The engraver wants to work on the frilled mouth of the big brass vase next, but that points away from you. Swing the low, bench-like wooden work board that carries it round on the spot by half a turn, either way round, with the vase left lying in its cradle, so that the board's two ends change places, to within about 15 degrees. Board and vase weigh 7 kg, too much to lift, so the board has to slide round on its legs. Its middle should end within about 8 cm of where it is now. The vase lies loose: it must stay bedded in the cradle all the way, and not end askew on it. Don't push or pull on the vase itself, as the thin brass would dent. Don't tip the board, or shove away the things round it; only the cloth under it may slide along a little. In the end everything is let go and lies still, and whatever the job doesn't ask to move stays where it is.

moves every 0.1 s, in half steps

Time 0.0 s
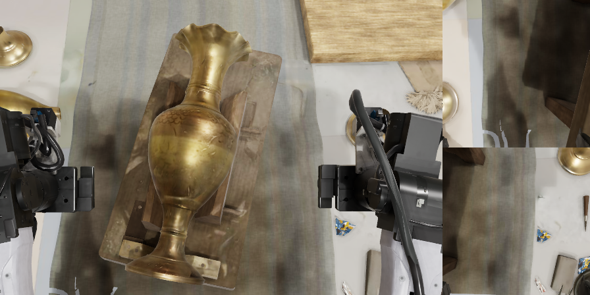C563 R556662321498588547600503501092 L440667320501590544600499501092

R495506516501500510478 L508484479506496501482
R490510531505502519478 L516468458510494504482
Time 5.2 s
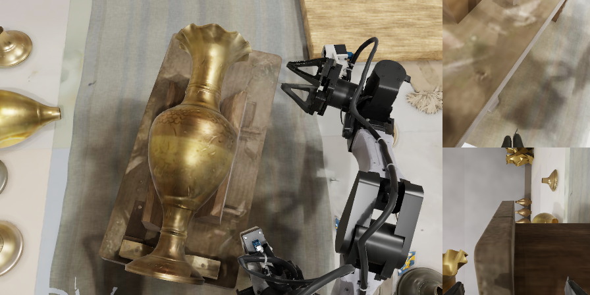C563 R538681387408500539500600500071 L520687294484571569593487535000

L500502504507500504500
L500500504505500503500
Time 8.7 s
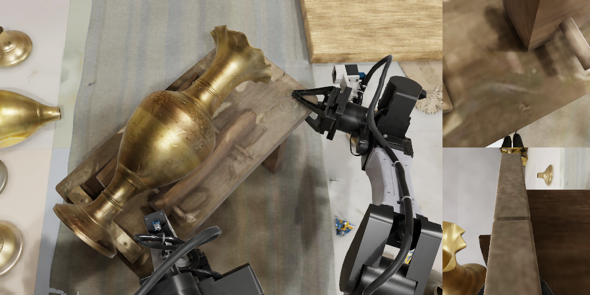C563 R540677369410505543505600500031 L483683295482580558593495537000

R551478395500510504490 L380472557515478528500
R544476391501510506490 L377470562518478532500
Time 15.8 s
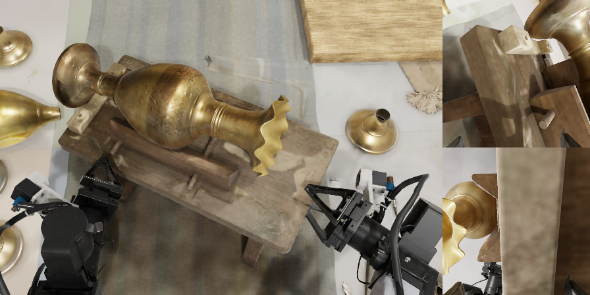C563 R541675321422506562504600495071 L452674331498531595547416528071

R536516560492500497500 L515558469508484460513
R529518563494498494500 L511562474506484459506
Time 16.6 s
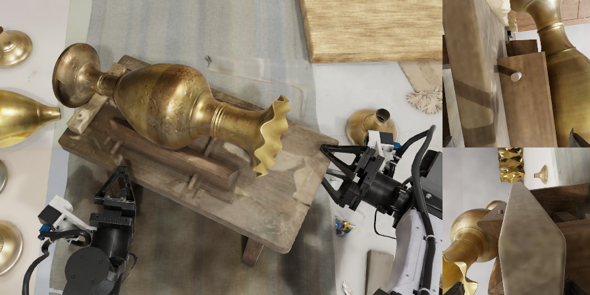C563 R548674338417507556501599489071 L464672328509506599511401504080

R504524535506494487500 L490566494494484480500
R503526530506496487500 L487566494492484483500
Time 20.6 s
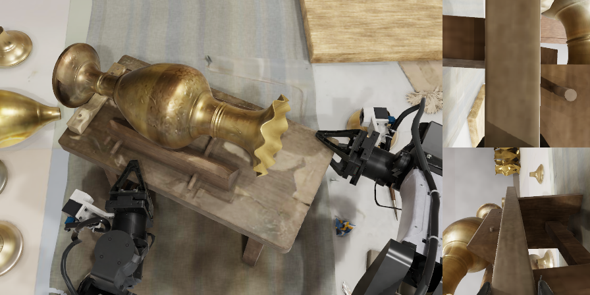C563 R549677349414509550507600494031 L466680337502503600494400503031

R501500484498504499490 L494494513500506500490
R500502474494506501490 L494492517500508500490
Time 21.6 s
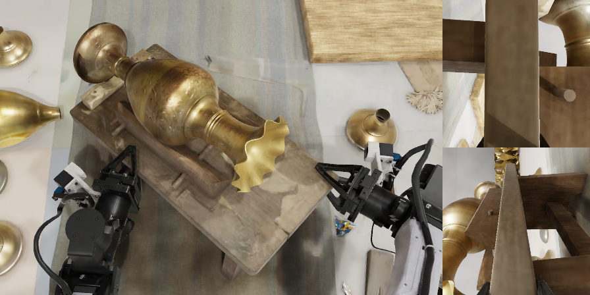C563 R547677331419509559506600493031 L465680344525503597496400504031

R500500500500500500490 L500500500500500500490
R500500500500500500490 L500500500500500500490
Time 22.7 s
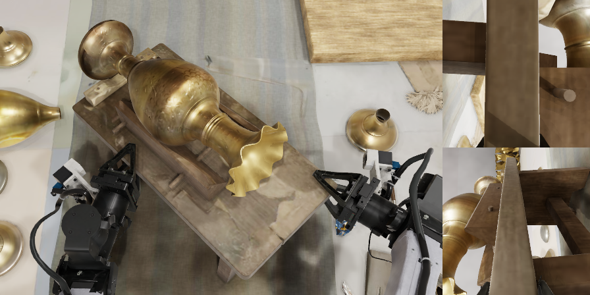C563 R546677329420509559506600493031 L465680345527503596496400504031

R489502472493504500490 L500506500498508499490
R487502461493506500490 L502504508498512499490
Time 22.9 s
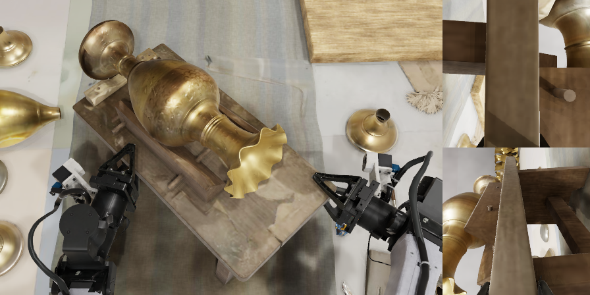C563 R545677327420509559506600493031 L465680345529503596496400504031

R484500454494508501490 L504506517496516500490
R477500446494508501490 L508504526496522500490
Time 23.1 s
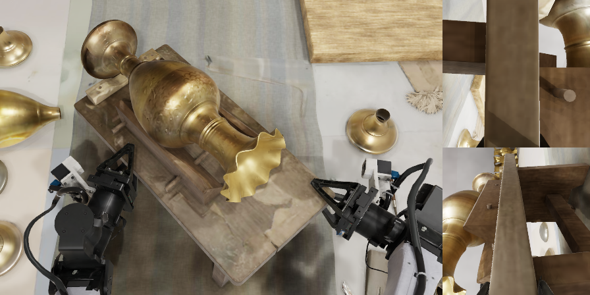C563 R544677324421510561506599492032 L465680345533503594496400504031

R474500439493508503490 L511498535498524499490
R466498434493508503490 L513498543498530499490
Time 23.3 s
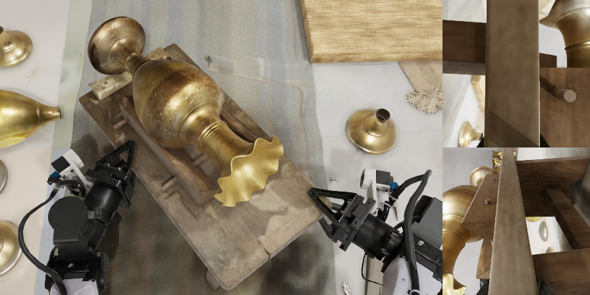C563 R543677320423511563507599491032 L465680347539503592496400505030

R459496430495508504490 L515498547498532499490
R500500500500500500490 L500500500500500500490
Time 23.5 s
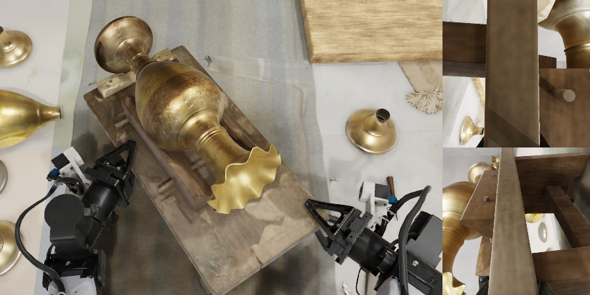C563 R540677315425512565507599490033 L466680348544503590497400505031

R500500500500500500490 L500500500500500500490
R511496516 L489508479498488499490
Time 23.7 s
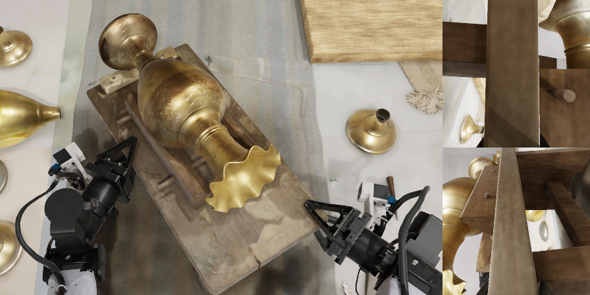C563 R541677315424511565506599491032 L466680348544503590497400505031

R506498509 L491508480
R507500507 L494508480
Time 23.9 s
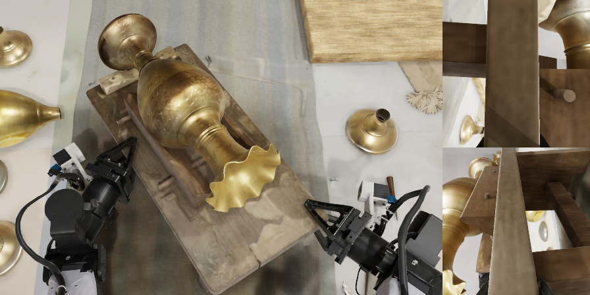C563 R541677316424511565507599491032 L466680348543503590497400505031

R506500506 L495508481
R506500506 L494508482
R502502504 L496508483498500499490
R500502500493502503490 L500508486498502499490
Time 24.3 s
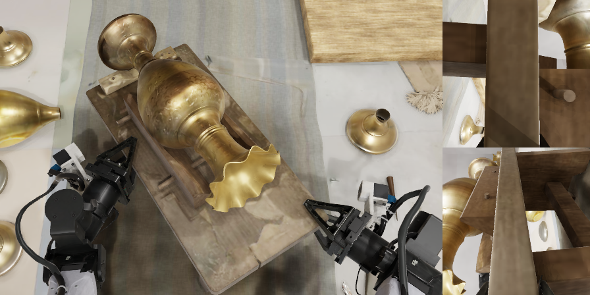C563 R541677316424511565507599491032 L466680348543503590497400505031

R495502492493502503490 L501508491497506498490
R491502485493504503490 L499508497497508498490
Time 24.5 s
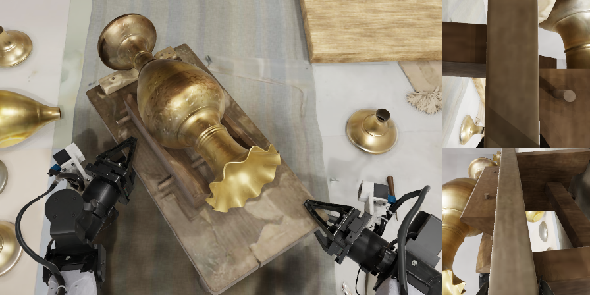C563 R540677315425511565507599491032 L466680348544503590497400505031

R484502473493504503490 L504506505497514498490
R479502466492504505490 L506506513497520498490
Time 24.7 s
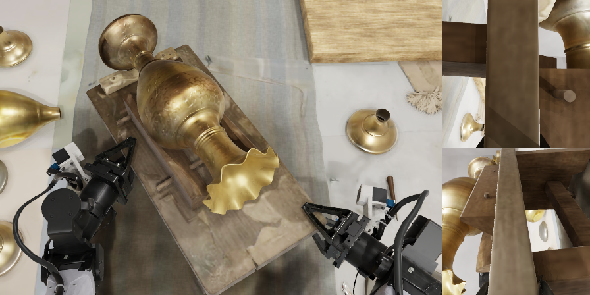C563 R539677314425511565506599491032 L465680348546503589497400505031

R473500460495504504490 L511506523497526498490
R465500455 L518506535496528500490
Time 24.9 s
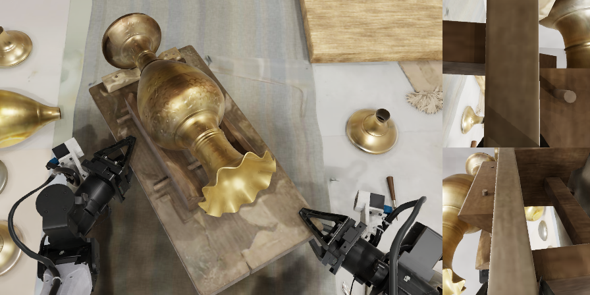C563 R538678311426512566506599489033 L466680349552503585497400505031

R453498447497500505490 L523504543496532500490
R448496444499498506490 L524504548496534500490
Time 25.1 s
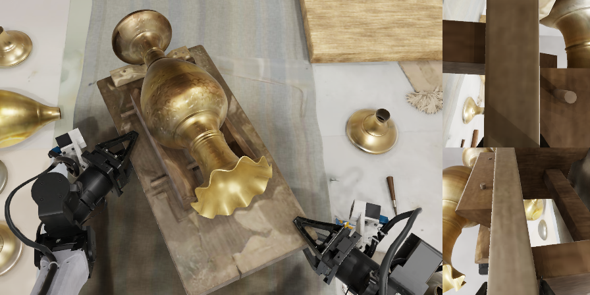C563 R535678307428513568506599488033 L467680352560503580498400506031

R437494442499490509490 L528504550497538498490
R427492443503482511490 L531504552497540498490
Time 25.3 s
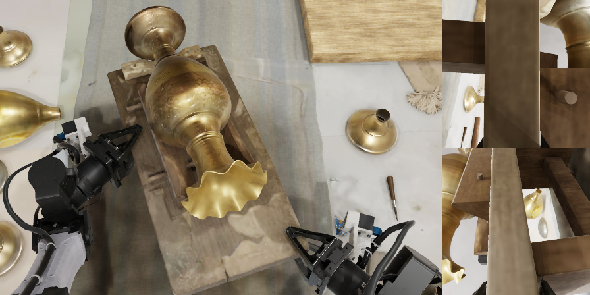C563 R531678303428513568506599487033 L469680355569503572498400506031

R422492447503472514490 L532504551497538498490
R419494448499466516490 L535504545497536498490
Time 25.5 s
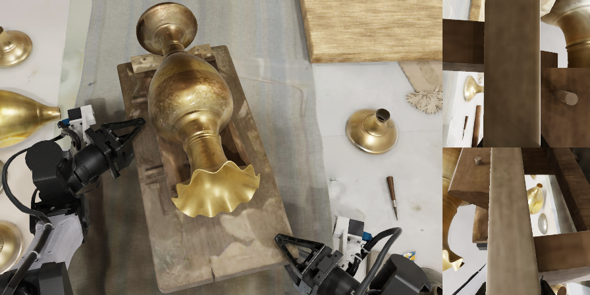C563 R526678300427513567507599489033 L470680358576503564499400506031

R419492448499458516490 L540504541496532500490
R418492447499450516490 L544504539496532500490
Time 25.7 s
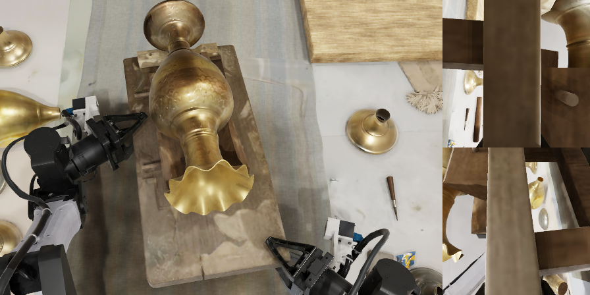C563 R523678299425513564507599488033 L471680361581503558499400506031

R412492445499444516490 L552502537498534499490
R408492440499442516490 L560502532498536499490
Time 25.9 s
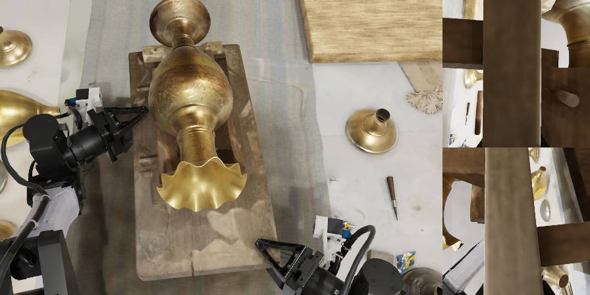C563 R518677299421512560506599489033 L471680364585503552500400506031

R401492439499444516490 L571504530497540498490
R396494436499442516490 L582504523497542498490
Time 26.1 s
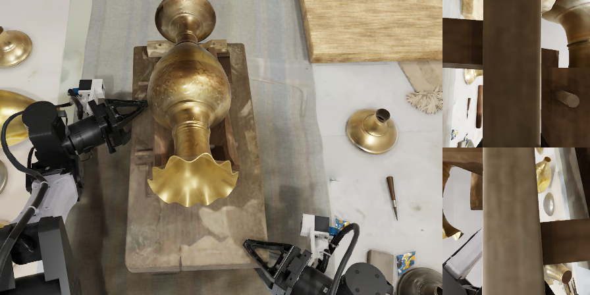C563 R514677299419510557505599490033 L471680366588503548500400506031

R392494435498446518490 L594504519497546498490
R395494435499450516490 L607504510497548498490
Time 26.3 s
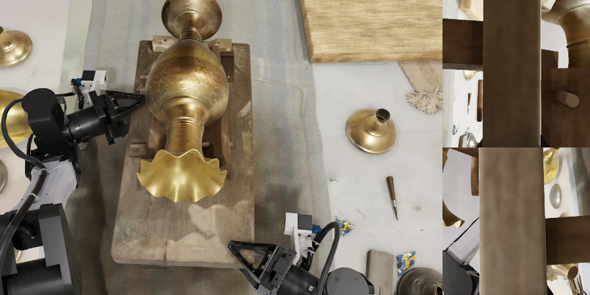C563 R506677298415505552501600492031 L471680370591503540500400506031

R406496439498456515490 L616504503498546496490
R415496443499460513490 L623504496498544496490
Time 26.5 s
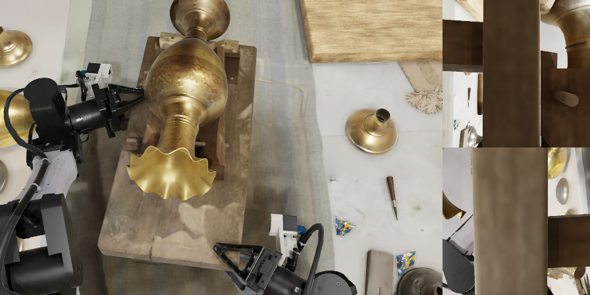C563 R501677297414502551498600494031 L472680372594502535500400506030

R453498454497454505490 L598506486495526497490
R489498465493446496490 L574506480496508500490
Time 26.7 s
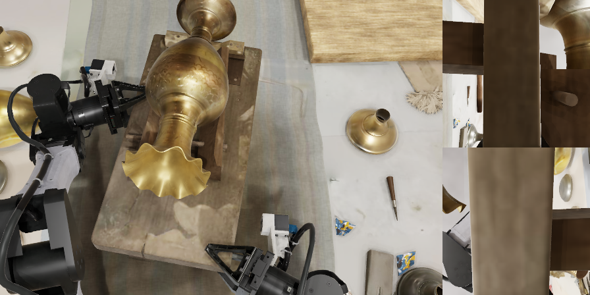C563 R499677297412501547498600494031 L473680373594502533500400506031

R495498462492448497490 L571506476496506500490
R503496464493450496490 L557506476494500499490
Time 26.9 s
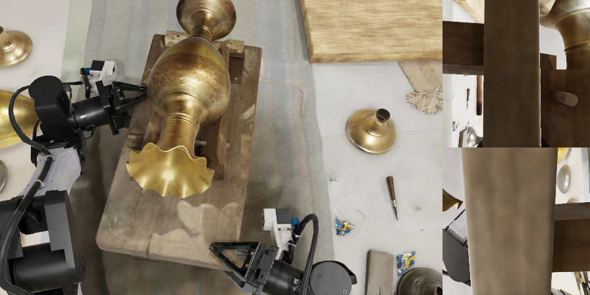C563 R501677298409502542499600493031 L474680373593502536500400506030

R508496472493454496490 L544506475494496499490
R510494473496452495490 L534506476494492499490
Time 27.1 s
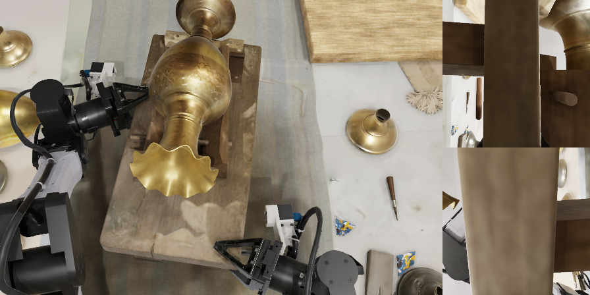C563 R503677298407505537502600491032 L474680373592502539500400506030

R502494471498458499490 L532506475494496499490
R498490473500462500490 L524506477494498499490
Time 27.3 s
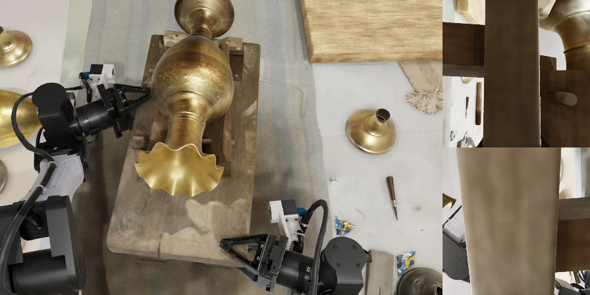C563 R505677299406508534505599491033 L474680373591502542500400506030

R498492473499462502490 L518506476494498499490
R499490476501462503490 L513506475496496500490
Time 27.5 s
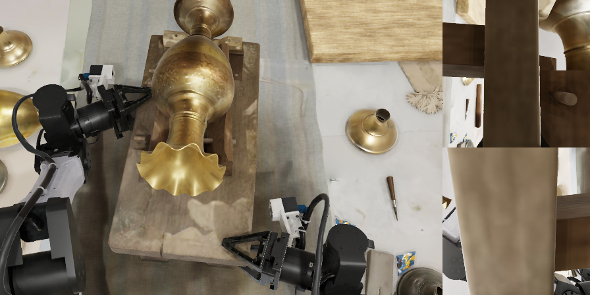C563 R505678299405511530507599488035 L475680373590502544500400506030

R500490477504466505467 L508506476494496499490
R501488479508468505466 L502506478494494499490
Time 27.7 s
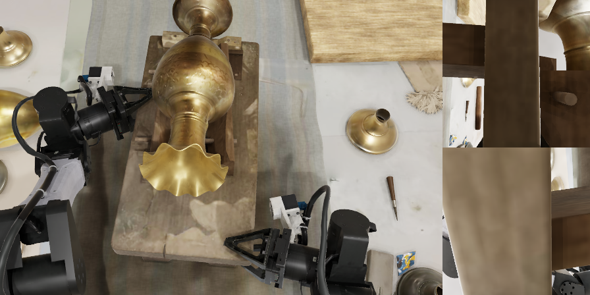C563 R506678299404513525509598483037 L475680373589502545500400506031

R502488485513472506465 L498506480494494499490
R500488488521478508464 L500506481494494499490
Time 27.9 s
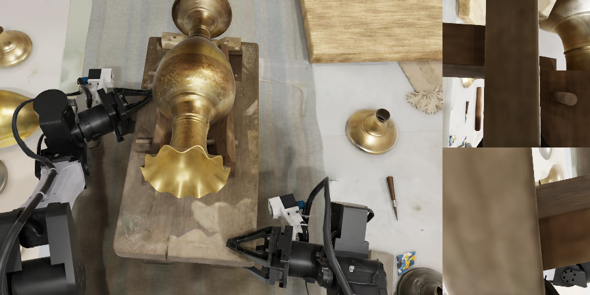C563 R507678298402512518508597478038 L475680372589502546500400506031

R497488493529484506463 L500506486494496499490
R496490495529490502463 L500506486494496499490
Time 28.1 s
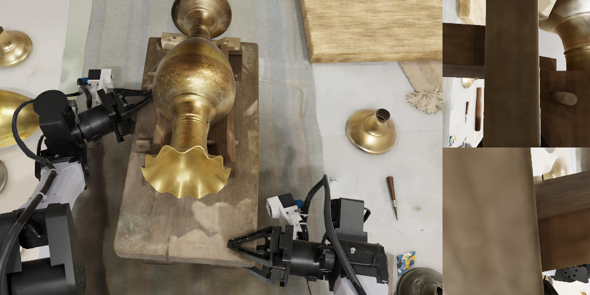C563 R507678297402510516507598480037 L475680372588502547500400506031

R495492497526494500490 L501506487
R497492498522496499490 L501506487
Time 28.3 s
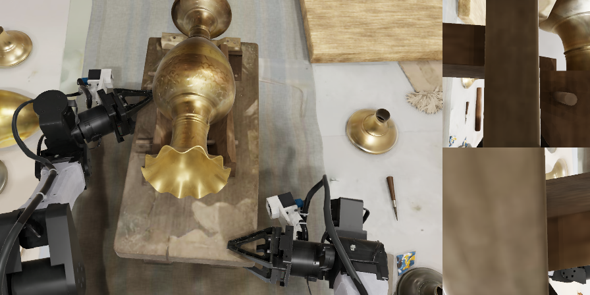C563 R507678297402510516507598483036 L475680372588502547500400506031

R496492495514496500490 L501506487
R495492497511496502490 L501506487
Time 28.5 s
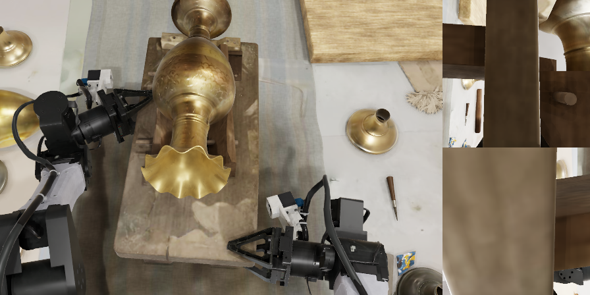C563 R507678297402510516508599485035 L474680372588503548500400506031

R497492498511496502490 L501506487
R497494498506496501490 L501506487
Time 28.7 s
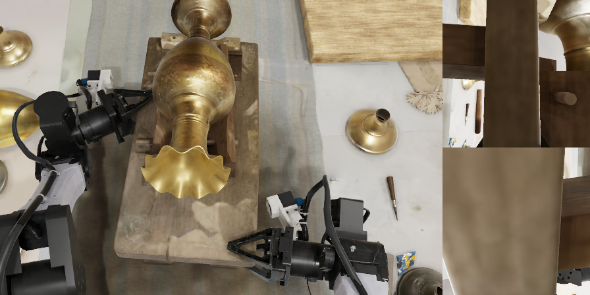C563 R507678297402510515508599487035 L474680372588503548500400506031

R497494498506496501490 L501506487
R497494501 L501506487
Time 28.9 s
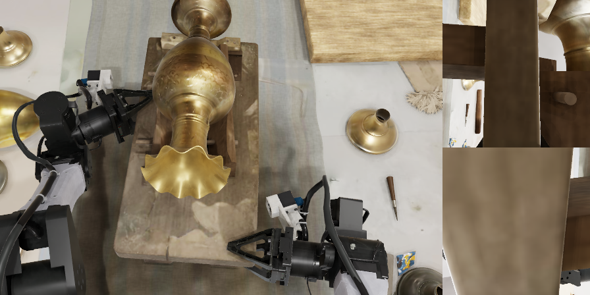C563 R507678297402510515508599488034 L474680372588503548500400506031

R497494501 L501506487
R497494501 L501506487
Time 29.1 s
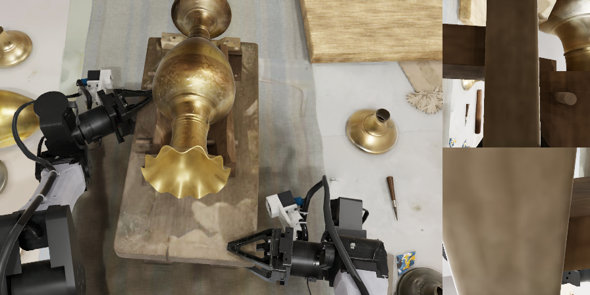C563 R507678297402509515508599489034 L474680372588503548500400506031

R497494501 L501506487
R497494501 L501506487
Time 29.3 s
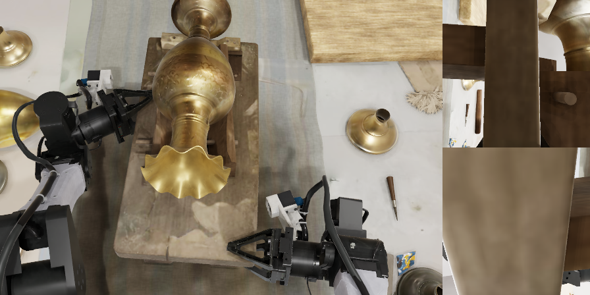C563 R507678297402509515508599489034 L474680372588503548500400506031

R497494501 L501506487
R497494501 L501506487
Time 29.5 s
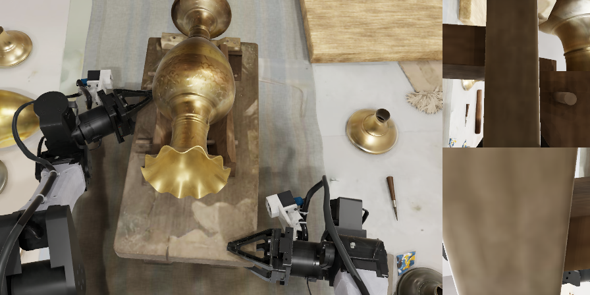C563 R507678297402509515508599489034 L474680372588503548500400506031

R501496506498500499505 L496508483497498498508
R504498509496502495500 L490508482498496499500
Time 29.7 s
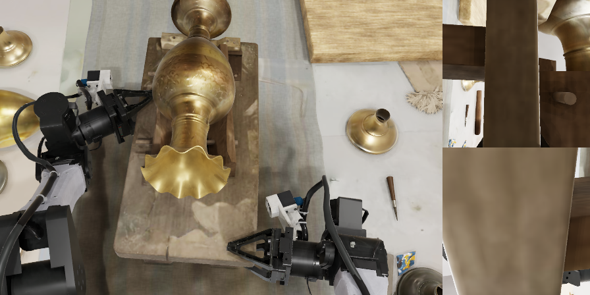C563 R507678297402509515508599489034 L474680372587502549500400506031

R504498509498502496537 L490510482498496499540
R505498508498502496536 L493510481497500501540
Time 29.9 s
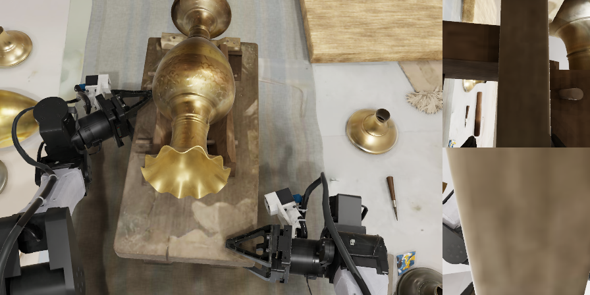C563 R507676297401511513509599491060 L473682371586503551499400508060

R506506506493504500519 L496498488500502500520
R508516505491506499500 L504486490506504501500
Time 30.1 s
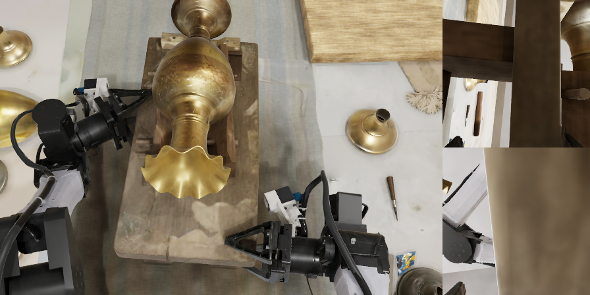C563 R506675297401511513509599491069 L473683371586504551498401510070

R508518505491506499500 L505484492506504501500
R508518505491506499500 L505484492506504501500
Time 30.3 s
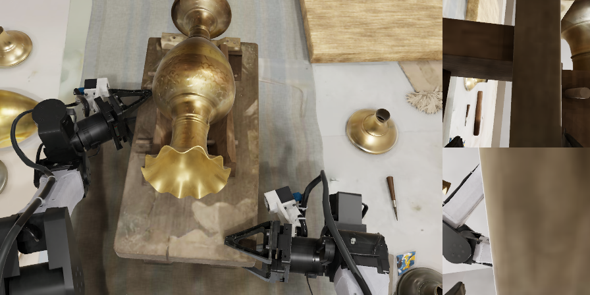C563 R506675297401511513510599490069 L473683371586504551498401510070

R511518505493506500500 L492484497506502501500
R517518503493506500500 L480486502506502501500
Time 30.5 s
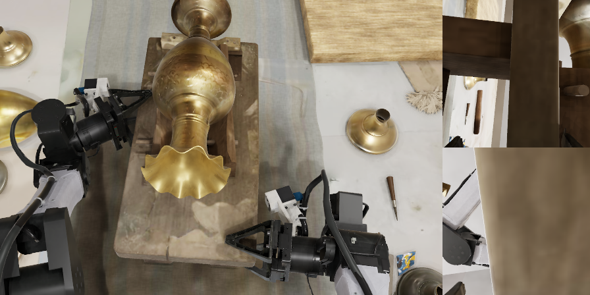C563 R507676297402511514509599487069 L472683370586504550498400510070

R529516506495510497500 L466488509506500501500
R541506514510516492500 L460488515506502501500
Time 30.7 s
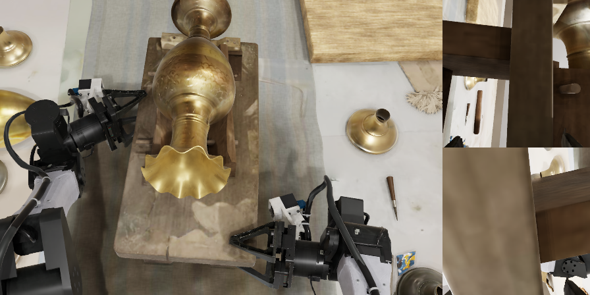C563 R509678297402512516508597478069 L469682370586503551498400509070

R553498521524524484500 L460488522506502501500
R560498521524530480500 L460494527
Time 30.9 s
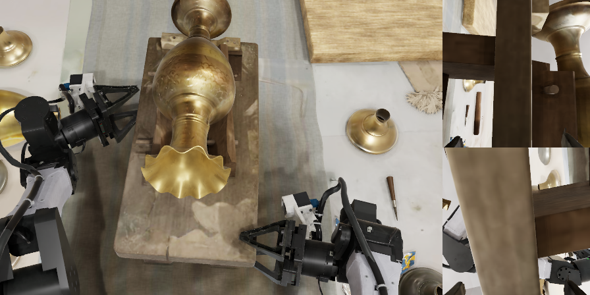C563 R514678299404514524510598482069 L466680371586502551498400507070

R559498515515532479500 L463506526
R553494509510528480500 L466510524
